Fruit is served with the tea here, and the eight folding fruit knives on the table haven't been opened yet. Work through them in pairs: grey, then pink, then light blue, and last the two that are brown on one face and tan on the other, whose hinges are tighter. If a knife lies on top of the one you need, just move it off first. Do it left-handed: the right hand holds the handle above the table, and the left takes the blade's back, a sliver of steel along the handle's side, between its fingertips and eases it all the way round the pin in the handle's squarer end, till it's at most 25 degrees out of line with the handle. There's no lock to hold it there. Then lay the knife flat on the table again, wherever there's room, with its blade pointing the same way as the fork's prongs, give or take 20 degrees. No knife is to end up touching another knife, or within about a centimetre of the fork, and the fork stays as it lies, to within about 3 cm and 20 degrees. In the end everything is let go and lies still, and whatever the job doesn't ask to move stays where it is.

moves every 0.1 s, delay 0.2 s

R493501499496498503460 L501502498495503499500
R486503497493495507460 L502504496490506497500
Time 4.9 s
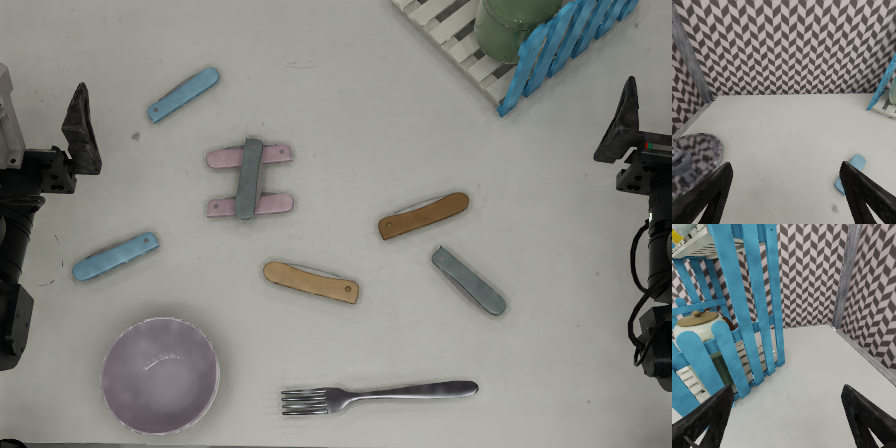C571 R580677344515507599599503484095 L426683350505514599600499495094

R474502495488493511460 L506504492485510494500
R465503494485491515480 L507504491482513492500
R457508493480491517489 L510510489479515489500
R456517490476492517500 L513518486476516487500
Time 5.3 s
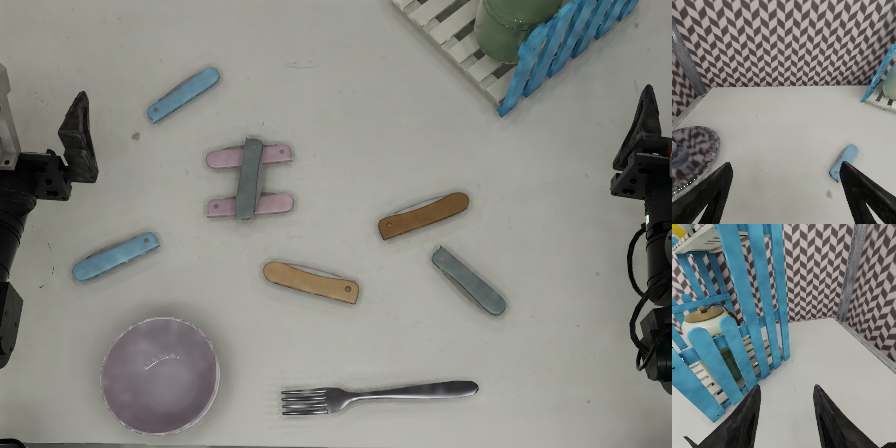C571 R575676343509514599599509489037 L426683348512523597599495489094

R469521491479495512500 L513518487480513489500
R471521489479498510500 L514515486482512488500
R469518488479499509500 L514510486484511487500
R468508490483499509500 L511503489487510488500
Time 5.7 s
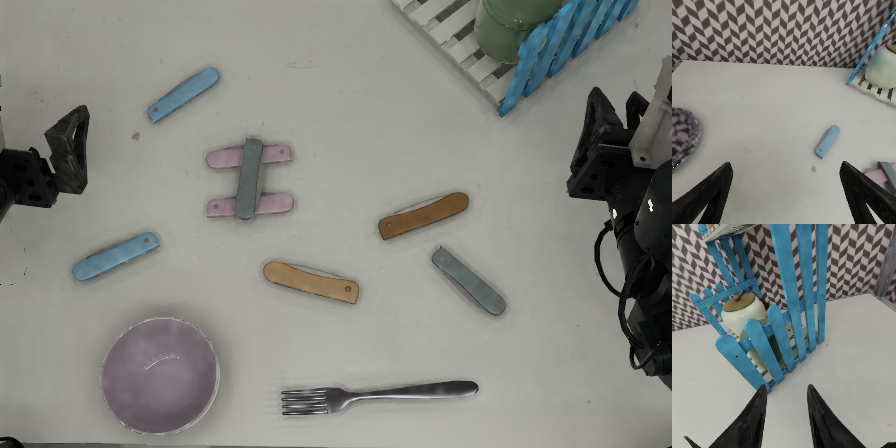C571 R563679341498532595598520496036 L427688344525540588597483480094

R467502490484500509500 L510500490488509487500
R468504489483502508500 L510499489489509486500
R466505488483501508500 L510499489489509486500
R464507488482502506500 L511500489489508485500
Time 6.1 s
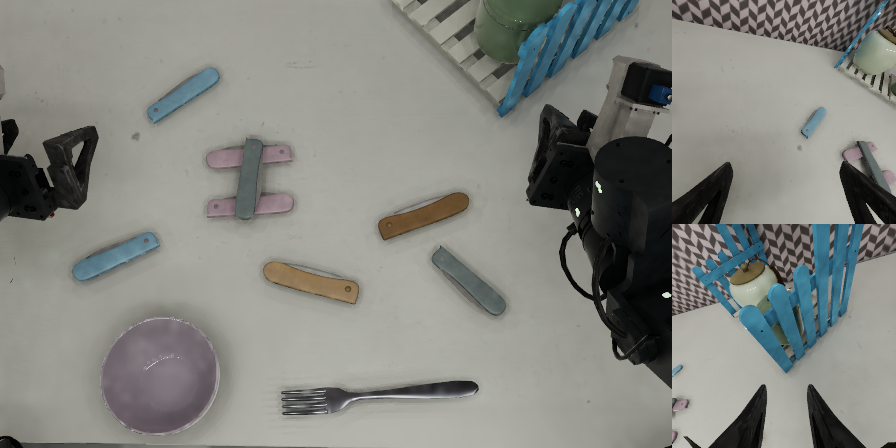C571 R550680339490547588596528497036 L429691341536549579592469478094

R465512487481503505500 L511500490489508484500
R462511487481503504500 L511502489489508484500
R462510487481504503500 L510502490489507483500
R463509487482505502500 L510500490490507482500
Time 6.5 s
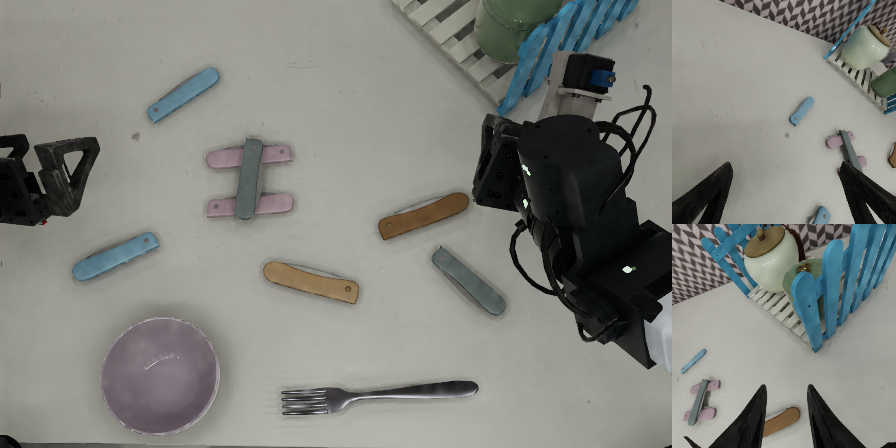C571 R535681336484560578594533494036 L431692337546553571586455477094

R463509486482506502500 L510499491490507482500
R478508488487506501500 L508496494493505486500
R479508488487506499500 L508495494494505486500
R475508488486506498500 L508495494494505484500
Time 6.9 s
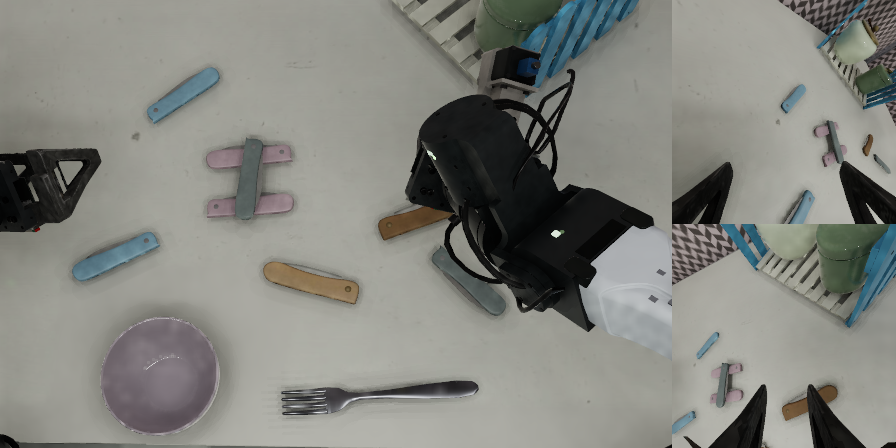C571 R521683334482571568593535489036 L432694335556553563578441480094

R464507488485505498500 L507496494492504482500
R475506489489504498500 L506495496494504485500
R478509487488505497500 L506493496496503487500
R476510486487505495500 L505492497497503488500
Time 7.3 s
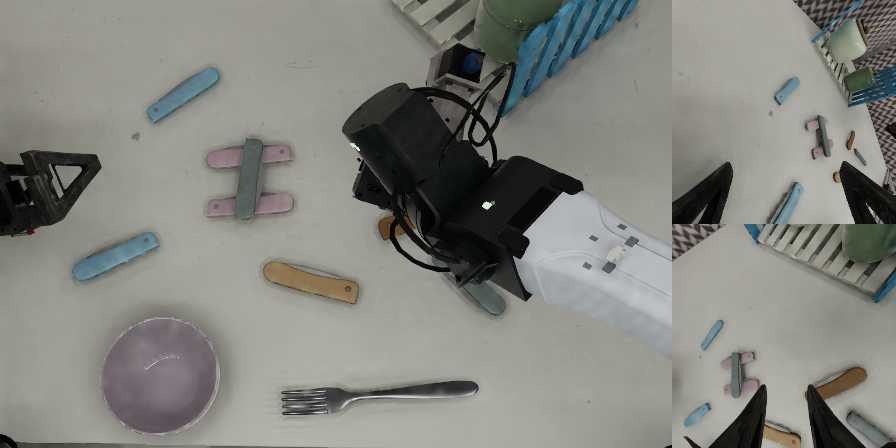C571 R510684332483579559593533483036 L433696333564550558570430484094

R464510486485505495500 L505493498497503488500
R475509487488504496500 L504494499498502490500
R479512485487505494500 L503493500499502492500
R478514483486505493500 L503492501500502494500
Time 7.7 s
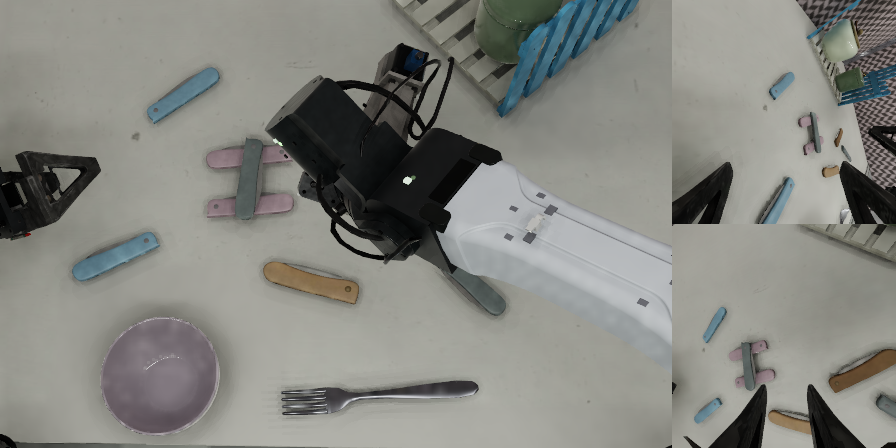C571 R499687330487586550593528476036 L434696331568547556564424486094

R466514483485505492500 L502492501500502495500
R477513482488504493500 L502493501500501496500
R483516481488505491500 L501493501501501496500
R488516482488505489500 L501493501501501496500
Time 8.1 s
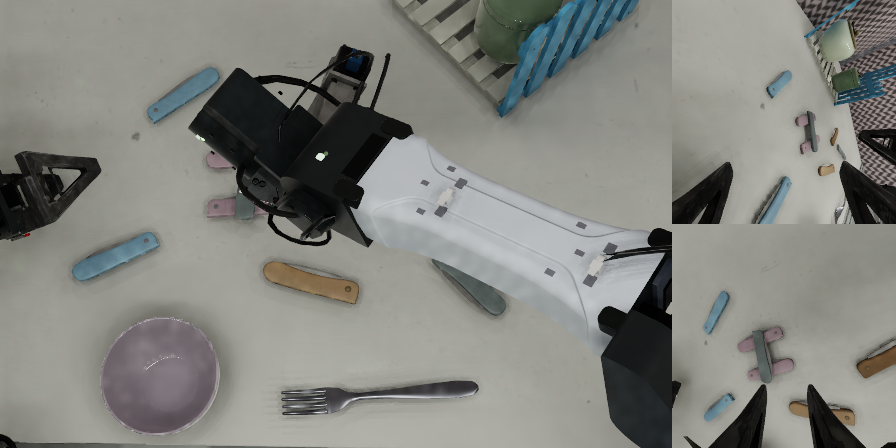C571 R487689329490590542593523472036 L434695331569546555562423486094

R483515486489505489500 L501493501501502497500
R486517483489504489500 L501493501501502497500
R494515482490504489500 L501493501501502497500
R498513484491504489500 L501493502501501497500
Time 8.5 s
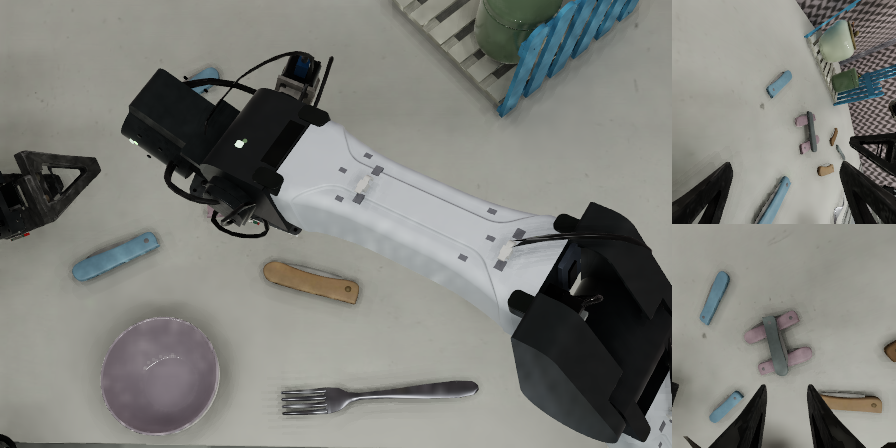C571 R479692327497594535593515467036 L434695331569546555562423487094

R501511486493503490500 L501493502502501497500
R502511487494503490500 L501494502501501497500
R504511486494502490500 L501495501501501498500
R503510487494502491500 L501495502
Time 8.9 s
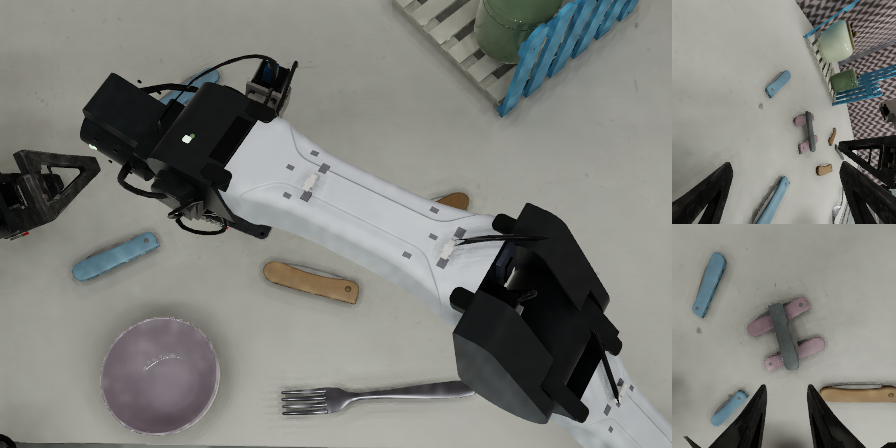C571 R475695326502595530593510464036 L434695331570546555561422486094

R503510487495502491500 L500495502
R503510488495502491500 L500495502
R506509488496502492500 L500495502
R509508488496501492500 L501496501
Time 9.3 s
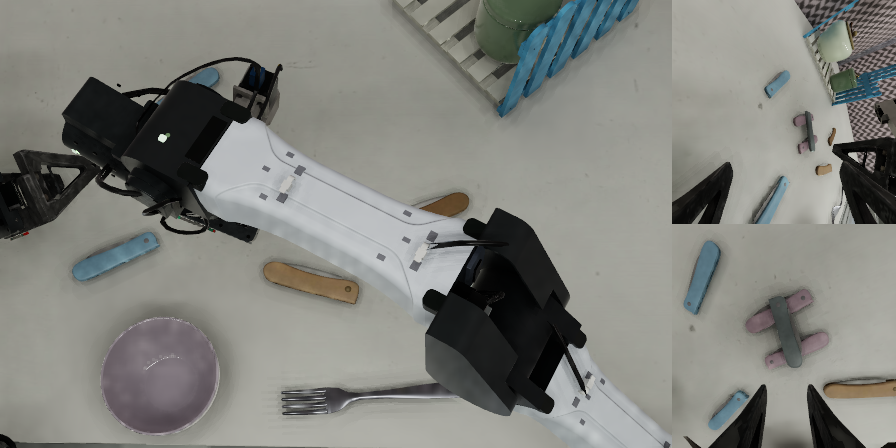C571 R473696326505596528592506462036 L434695331570546555561422486094

R511507489496501493500 L501496501
R509506490497501494500 L501496501
R507506492498501495500 L500497501
R507506492498500495500 L500497501
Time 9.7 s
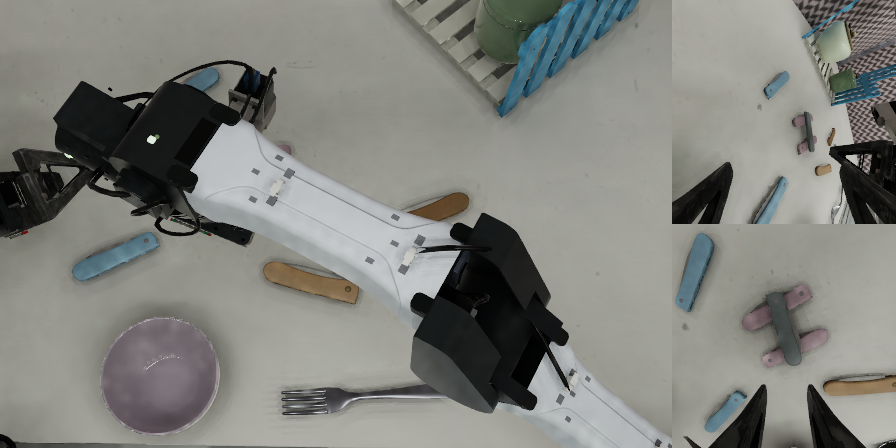C571 R473696325507596526592504462036 L434694332570545555561422486094

R506506492498500495500 L500497500
R506506492498500495500 L501497500
R506506492498500495500 L501498500
R506506492498500495500 L501498500
R506506492498500495500 L501498500
R506505493498500496500 L501497500
R504504496499500497500 L501498500
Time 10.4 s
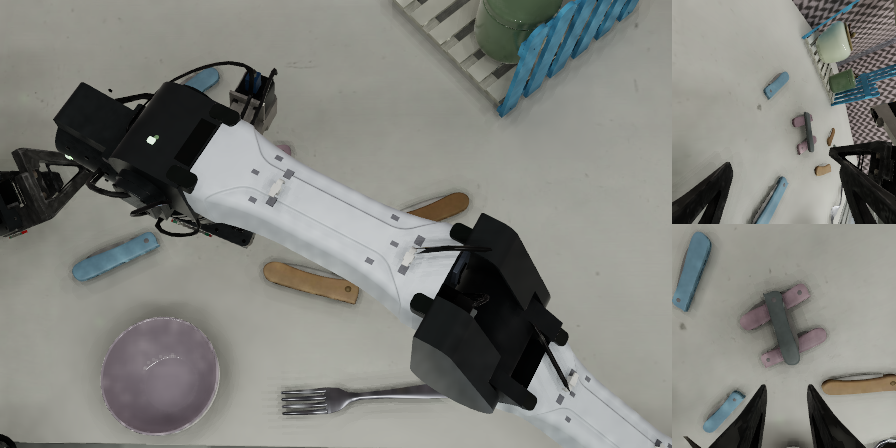C571 R474697324509596526592502462036 L434694332570545555561422486094

R503502499 L501498500
R503501500 L500498501
R503501500 L500498501
R503501500
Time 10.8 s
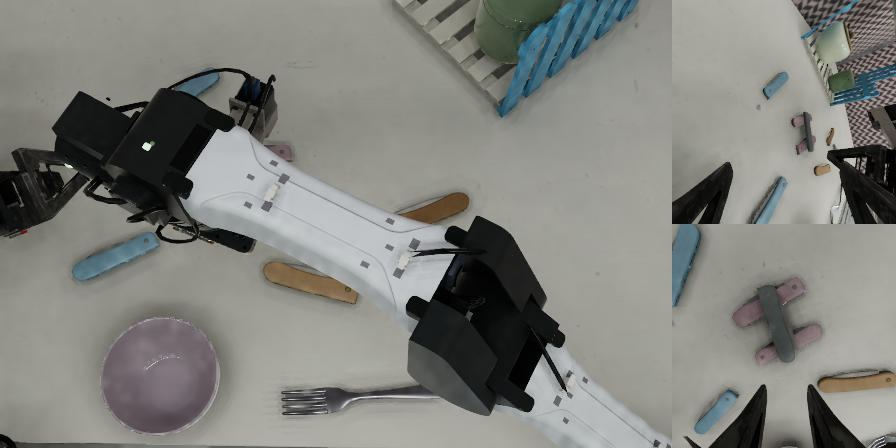C571 R474697323510596525592500462036 L434694332571545555561422485094

R503501500
R503501500
R503501500
R503501500
R503501500
R503501500
R502510503498501499500
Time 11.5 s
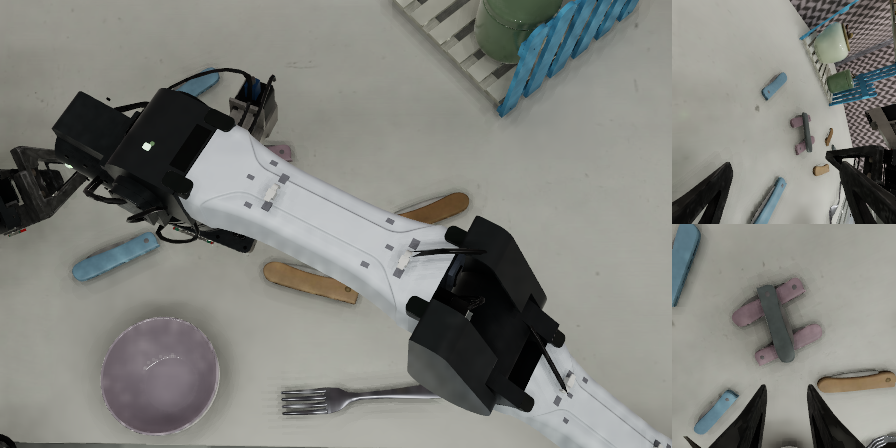C571 R474698323510596525592500462036 L435694332571544555560421485094

R502516505497501500500
R501520507496501500500
R500520508495500501500
R499516508496500502500
R499511509498500503500
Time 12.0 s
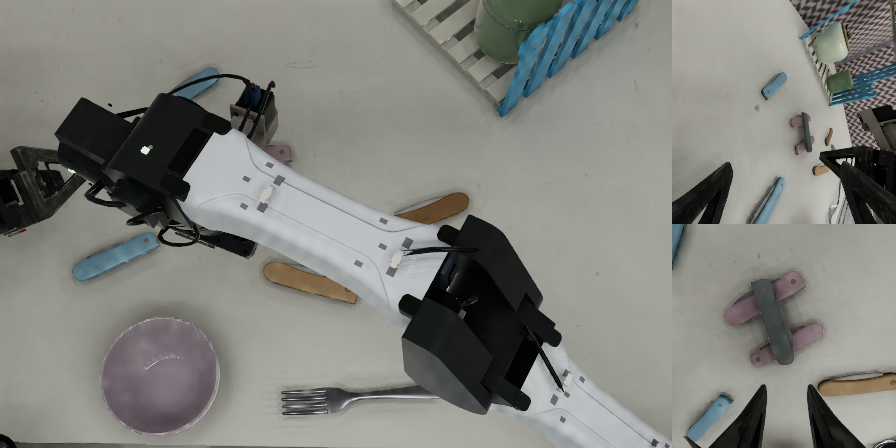C571 R474702322512597522592497462036 L435694332571544555560421485094

R499508507499500503500
R499509505
R498504505
R497502506501499503500
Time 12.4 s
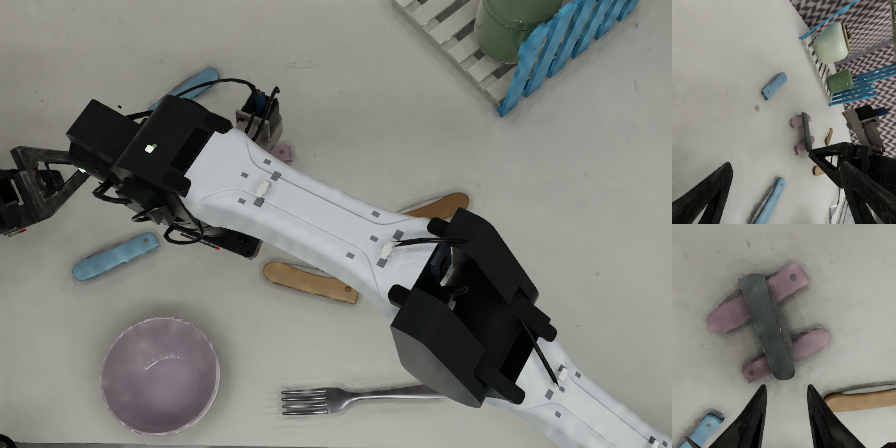C571 R475707323512597519592496461036 L435694332571544555560421485094

R498502506501499503500
R499501506
R498496506501499503500
R497492507501499503500
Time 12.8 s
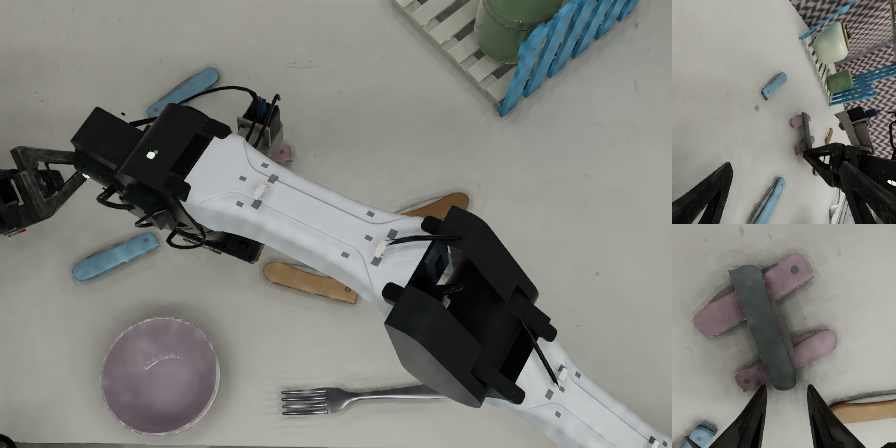C571 R475711322513597519592496461036 L435694332571544555560421485094

R498491507501499503500
R498491507501499503500
R498491506501499503500
R498491506501499503500
R498491507501499503500
R498491506501499503500
R498491506501499503500
R498491506501500503500
R498491506501499503500
R498491506501499503500
R498491506501499503500
R498491506501500503500
R498486506501500503500
R499481506
R499477507502500503500
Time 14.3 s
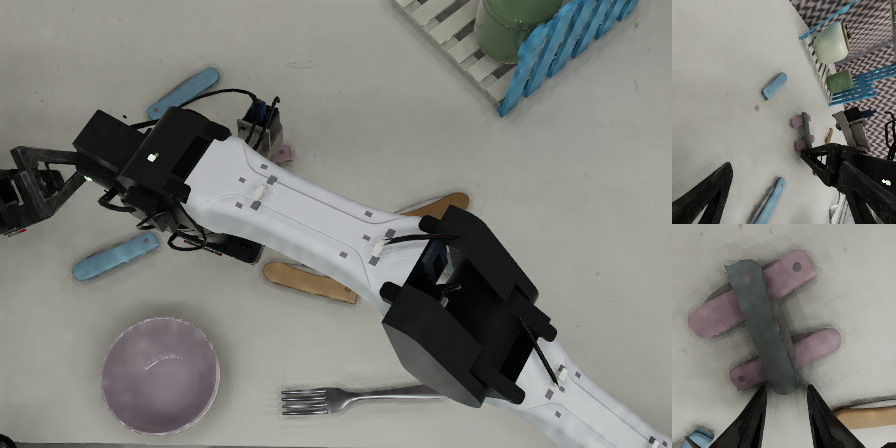C571 R475711323512597519592496462036 L435694332571544555560421485094

R501476506
R503474505502500501500
R504471506503500501500
R505477506
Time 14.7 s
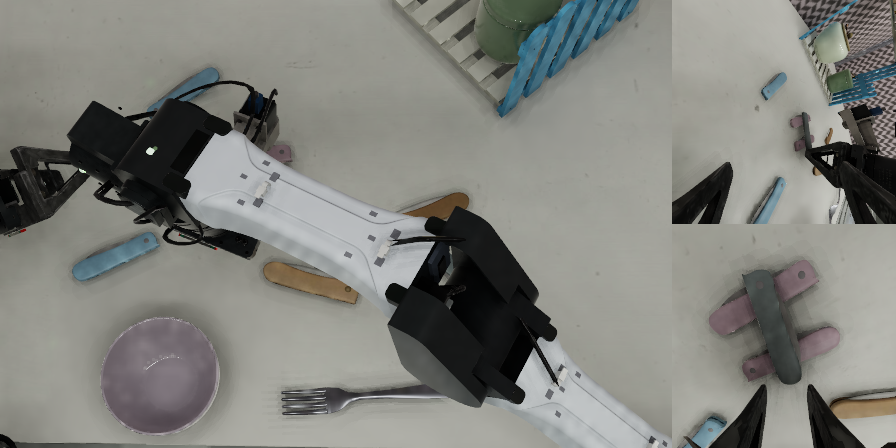C571 R474706323510597520592499461036 L435694332571544555560421485094

R506483505
R505488505
R504491506
R503493506503500501500
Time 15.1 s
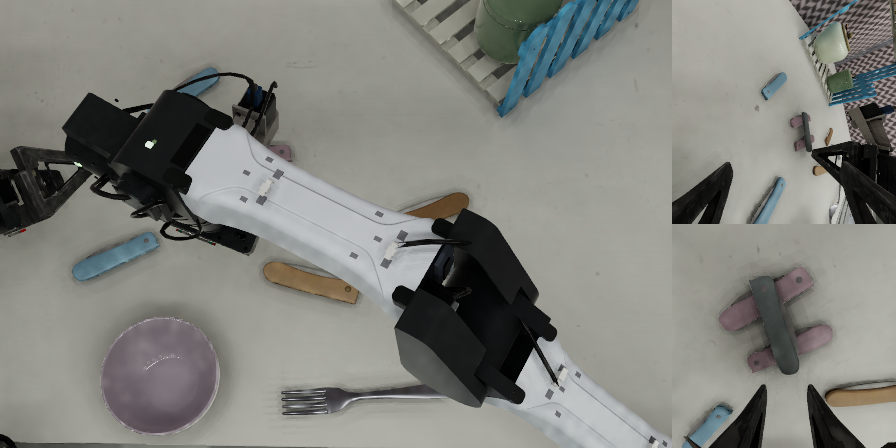C571 R474704323510597520592499461036 L435694332571544555560421485094

R503492507503500501500
R501487508504500502500
R500484509504500503500
R500484508504500503500
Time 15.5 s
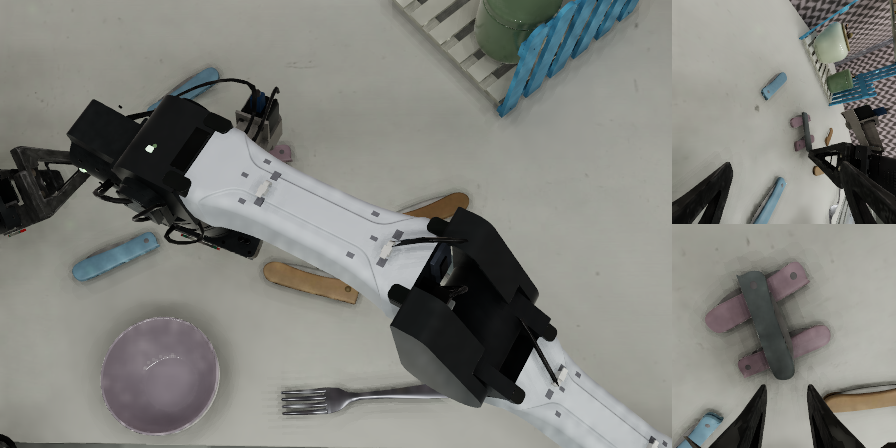C571 R475706323512597519592497461036 L435694332571544555560421485094

R500484508504500502500
R501484508504500502500
R501483508504500502500
R501484508504500502500
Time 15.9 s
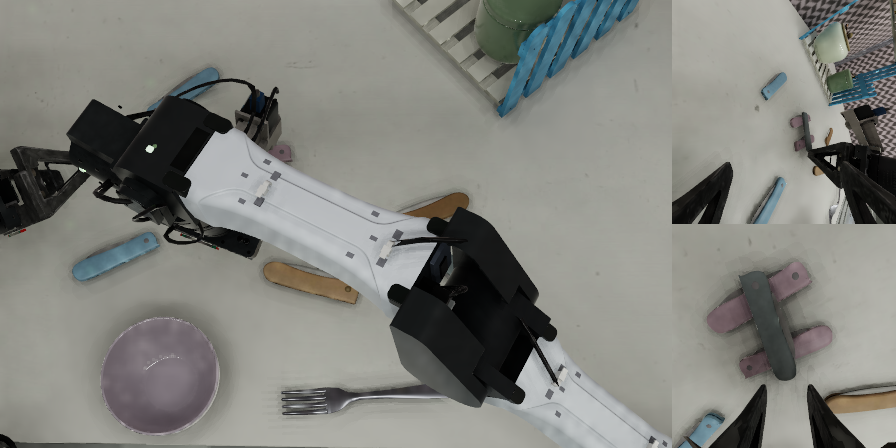C571 R475706323512597520592497461036 L435694332571544555560421485094

R501484508504500502500
R501484508504500502500
R501484507504500502500
R501484508504500502500
R500484507503500503500
R500485506503500503500
R500485506503500503500
R500485506503500502500
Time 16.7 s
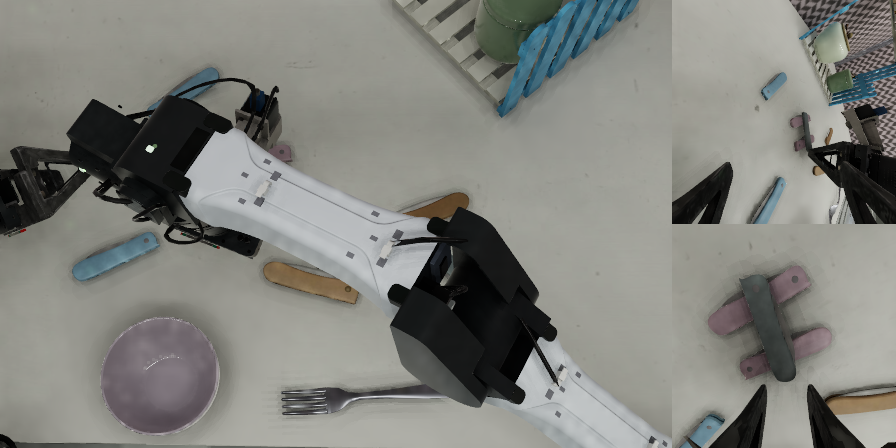C571 R475706323512597520592497461036 L435694332571544555560421485094

R500486506503500502500
R500486506502500502500
R500486505502500502500
R500486505502500502500
R501488505
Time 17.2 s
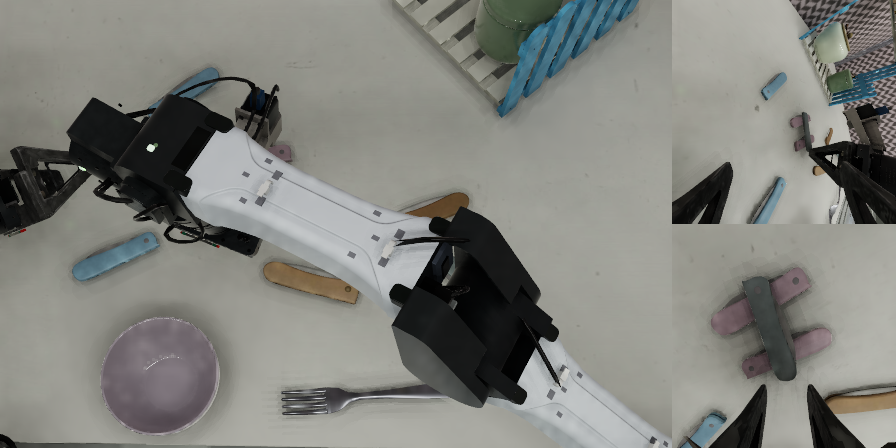C571 R474705324511597521592498461036 L435694332571544555560421485094

R501488505
R501488505
R501488505
R501489505
R501489504
R501490504
R501490503
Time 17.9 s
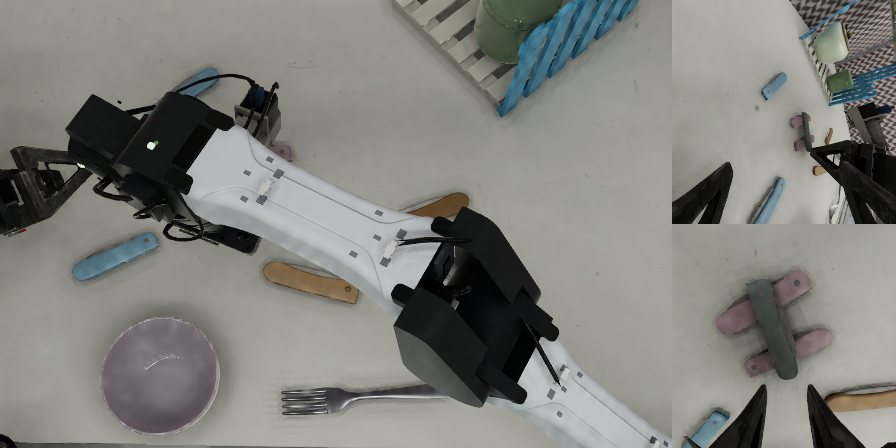C571 R475705324511597521592498461036 L434694332571544555560421485094

R501490503
R501490503
R501490503
R501490503
R501490503
R501490503
R501490503
R501491503
R500492502
R500495501
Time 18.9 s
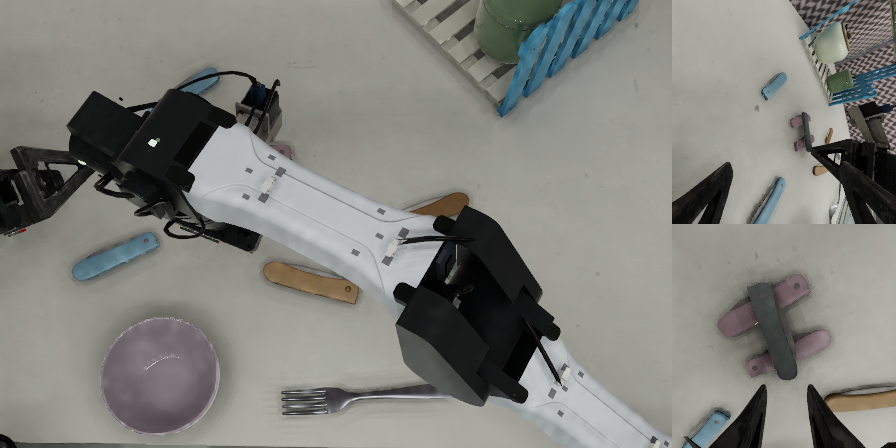C571 R475704325510597522592499461036 L434694332571544555560421485094

R500496501
R500496501
R500496501
R500496501
R500501501
R500505501501500502500
R500505501
R498507502
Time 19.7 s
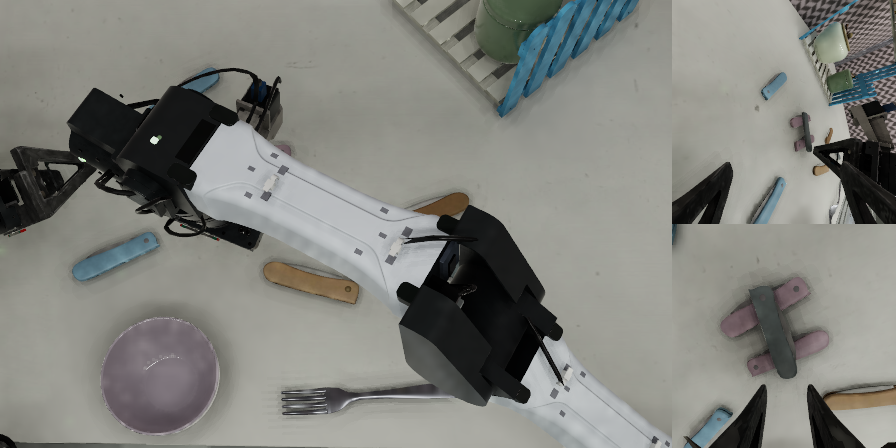C571 R475704324510597522592499461036 L434694332571544555560421485094

R495507504501500503500
R496509502
R497508502
R498508501
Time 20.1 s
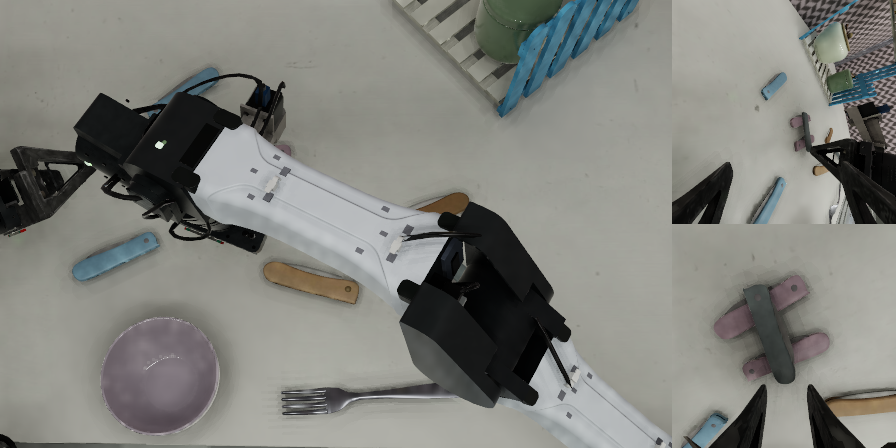C571 R475706325510597522592500461036 L434694332571544555560421485094

R497508501
R498507501
R497504501
R497502501
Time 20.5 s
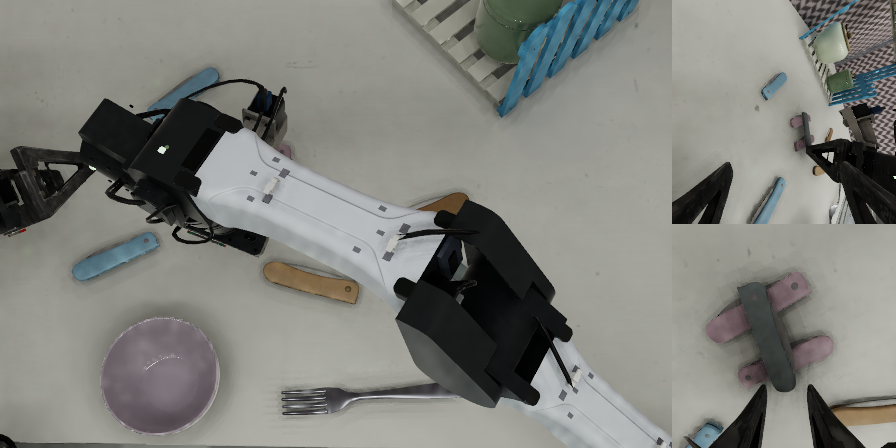C571 R475708325510597522592500461036 L434694332571544555560421485094

R498502500
R499502500
R499502500
R499502500
R499502500
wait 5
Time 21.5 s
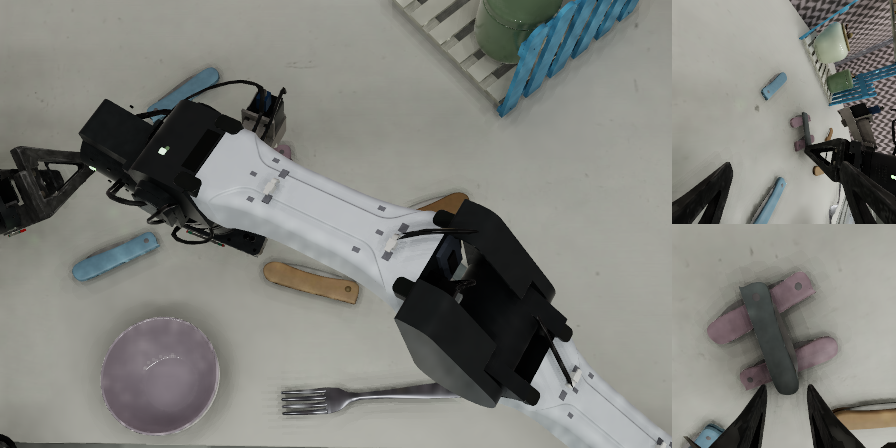C571 R475709325509597522592500461036 L434694332571544555560421485094

hold
hold
hold
hold
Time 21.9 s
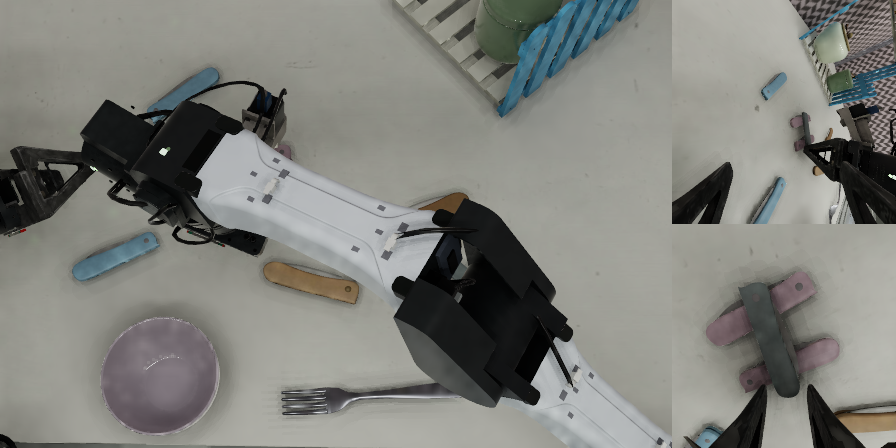C571 R475709325509597523592501461036 L434694332571544555560421485094

hold
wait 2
R500500499500500500464 L500500500500500500460
R500500499500500500464 L500500500500500500460
R500500499500500500481 L500500500500500500460
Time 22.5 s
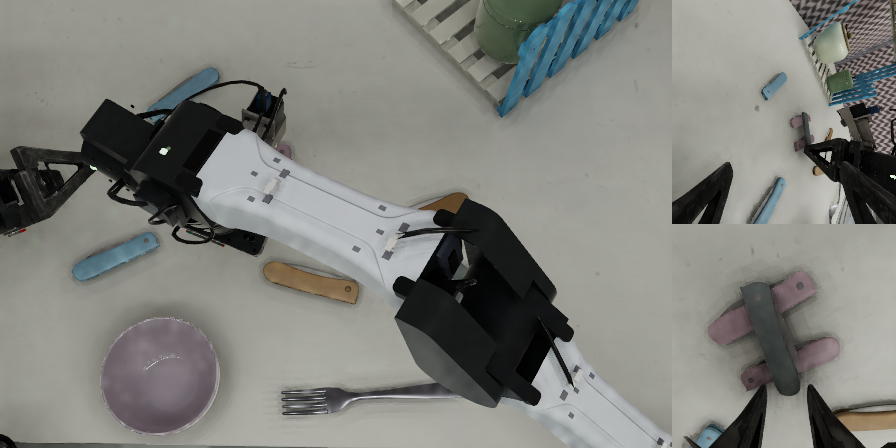C571 R475709325508597522592501461020 L434694332571544555560421485077

R500500500500500500481 L500500500500500500465
R500500500500500500481 L500500500500500500474
L500500500500500499490
R499494500
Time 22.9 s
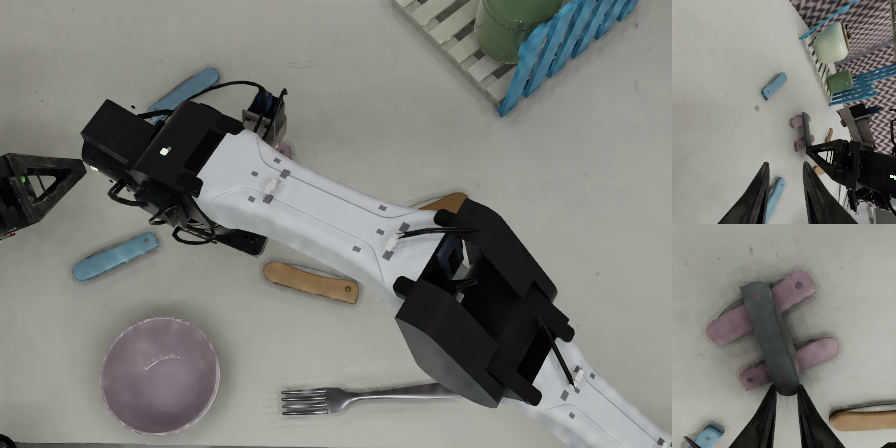C571 R475709325508597522592501461020 L434694332571544555560421485022

R499488500
R499473500
R500461500
R502471499
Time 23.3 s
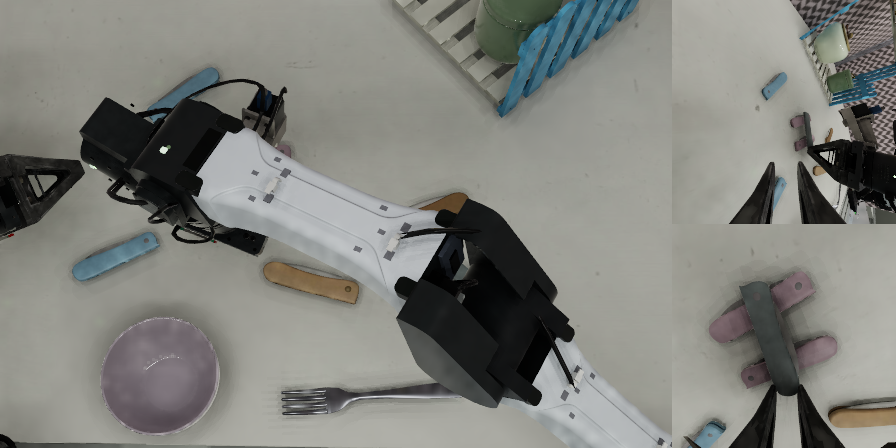C571 R474703326506597523592504461020 L434694332571544555560421486021

R506490496497478490490
R510509494494455482490
R508513495494437478490
R504514498494427477490
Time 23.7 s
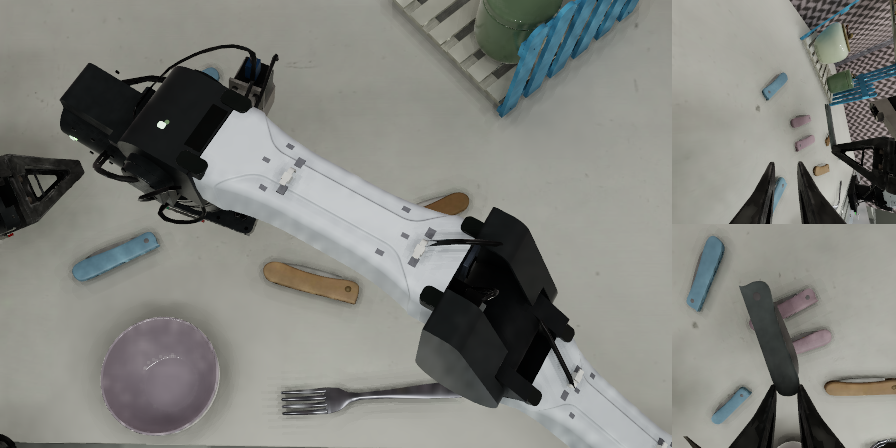C571 R474694326504597524597502475020 L434694332571544555560421485021

R503514498494423477490
R502514499494421477490
R501514500494420477490
R501514500494419477490
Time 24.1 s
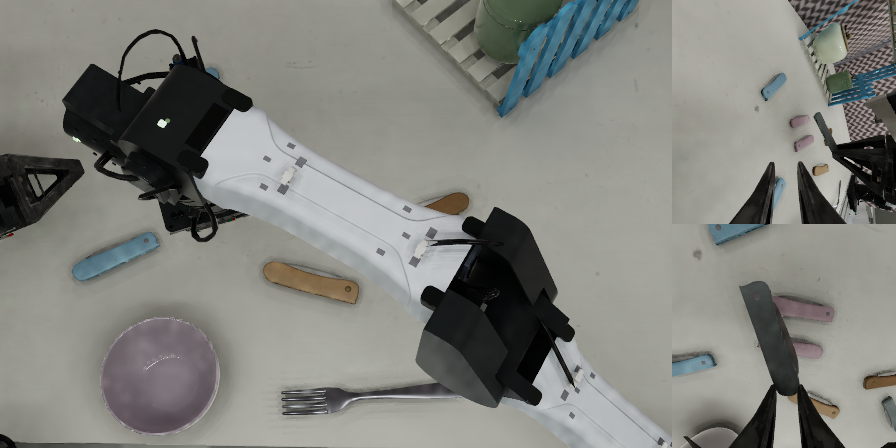C571 R474694326506597523589484544020 L434694332571544555560421485021

R501514500494418477490
R500515501494418477490
R500515501494418477490
R500515501494418477490
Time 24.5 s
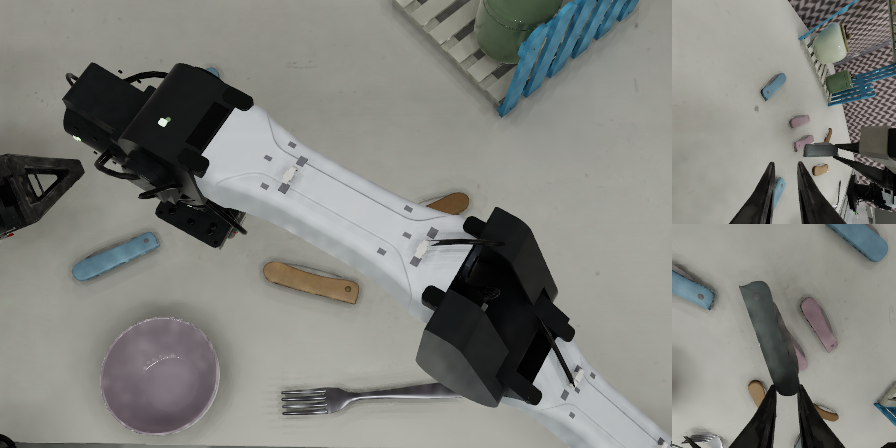C571 R474694326506597523529476593020 L434693332572543555560421485021

R509509498491437483490 L512497496499505497500
R518501495489455489490 L523494493498509494500
R529494492486470496490 L535490490496513492500
R536484489485477501490 L544486488495516491500
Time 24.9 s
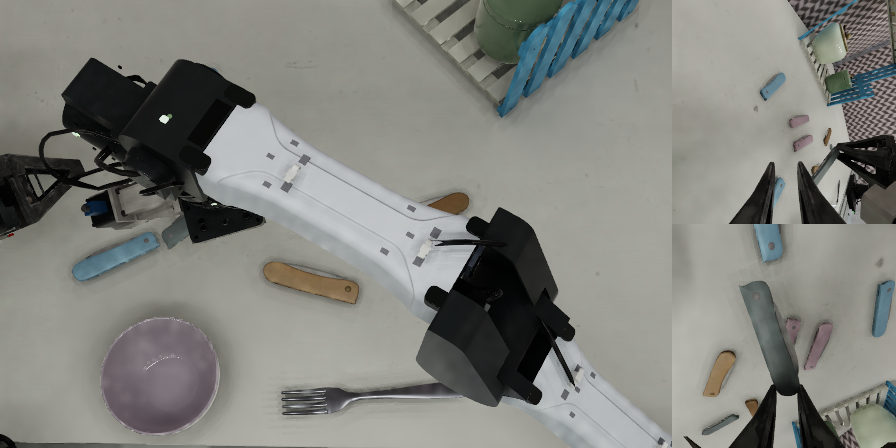C571 R475694326507597522463482591020 L436693331573542553558420485021

R530474489487481507490 L544485488495516491500
R524472489490482511490 L544485486494515491500
R524480486490483511490 L543485485493514491500
R527487484489483510490 L545484485493514491500
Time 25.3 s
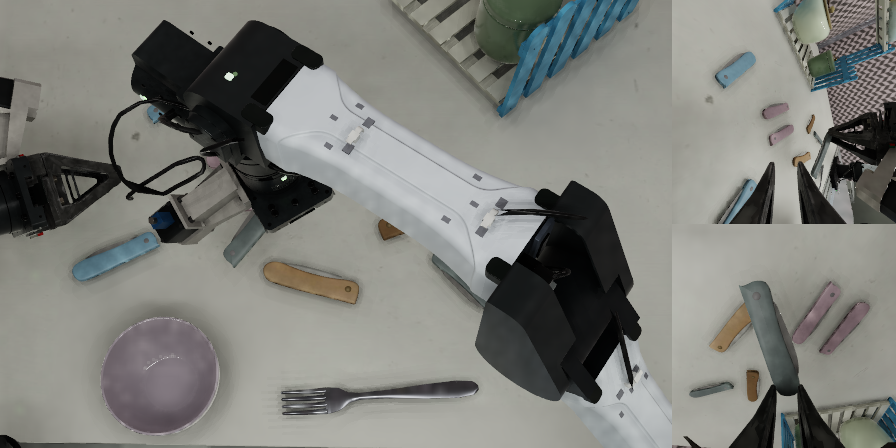C571 R489686324503599511447493585020 L448690328584538539548415479021

R515494489491487508490 L532486490495509493500
R515493490492487510490 L531485492495509494500
R518493488492486511490 L534483492496509495500
R527491484491485512490 L543480490496512494500
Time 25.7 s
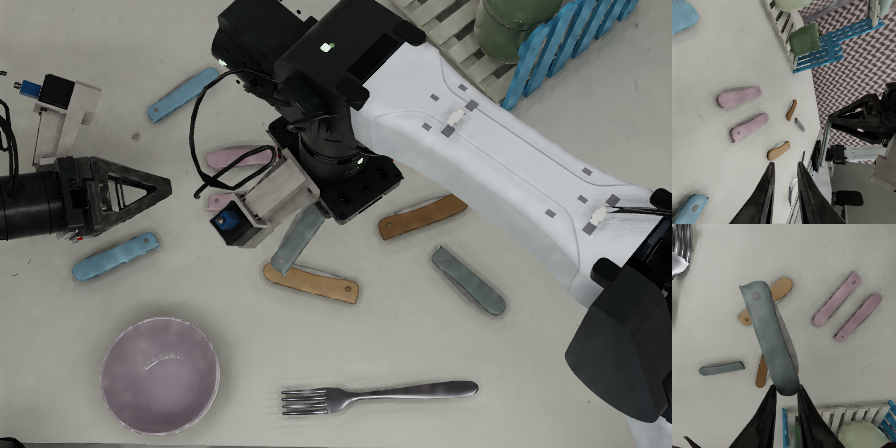C571 R500682321494600502437495578020 L461687323591534525539410480021

R516490489494488510490 L532483493497509495500
R513490491495488512490 L531482494497509495500
R513493490494487512490 L534482494497510495500
R520495485493485513490 L543481491496513495500
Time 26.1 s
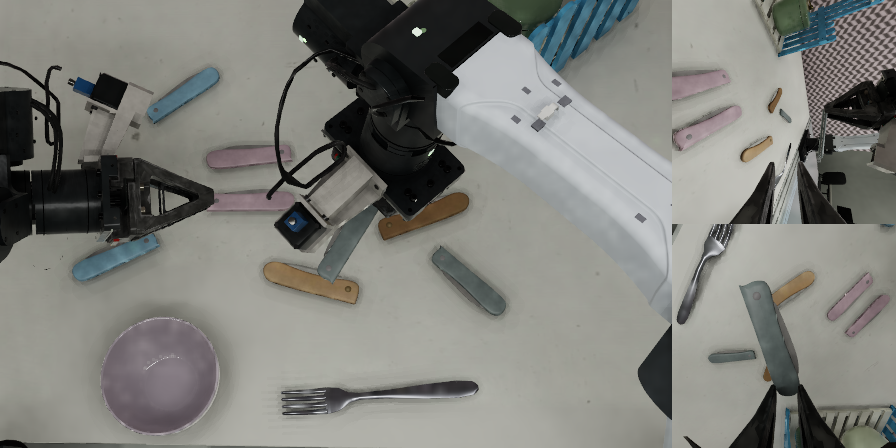C571 R508677319486599499431491572020 L470684320594531514533407482021

R514494490494489511490 L532486493497509496500
R507494491496490510490 L531487494496509496500
R501496491496490509490 L534487493495510496500
R503499489495490509490 L543485490494513496500
